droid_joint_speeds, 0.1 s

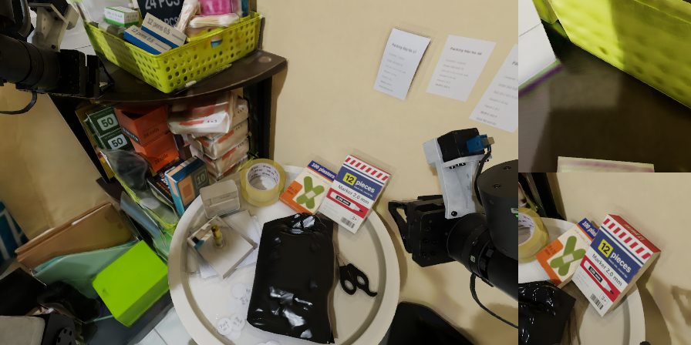R joints 49 42 41 -37 29 20, 219 -177 215, 81 22 -55, 26 -96 1, 43. L joints 11 80 78 -39 10 9, 400 364 283, 77 -1 -63, -3 -100 -2, 74. Camera -28 12 534, 68 7 -73, 9 -100 -1

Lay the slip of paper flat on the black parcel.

[-0.13, 0.02, 0.13, -0.14, -0.14, -0.05, 0.54, 0.00, 0.00, 0.00, 0.00, 0.00, 0.00, 0.22]
